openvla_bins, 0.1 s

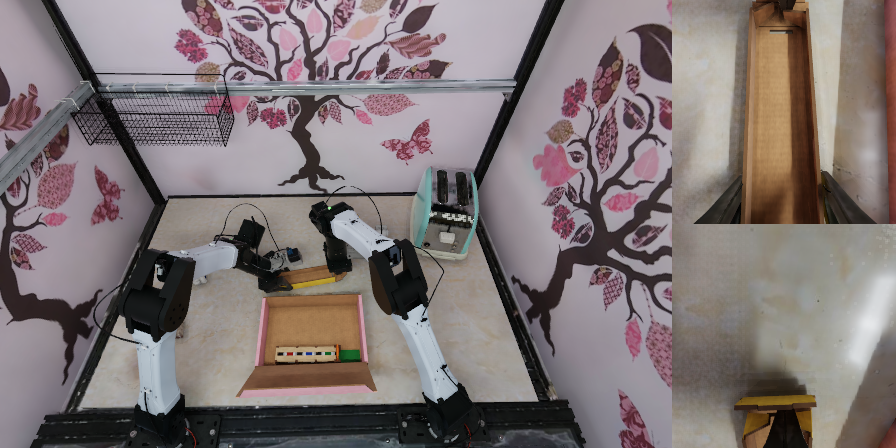R 8 141 1005, 5 65 76, 18 74 -65, 0. L -145 167 995, 61 43 67, 19 74 -65, 52. Camera 879, 0 -65 -76

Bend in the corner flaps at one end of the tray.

128 121 121 129 127 128 0 128 128 128 128 128 128 135
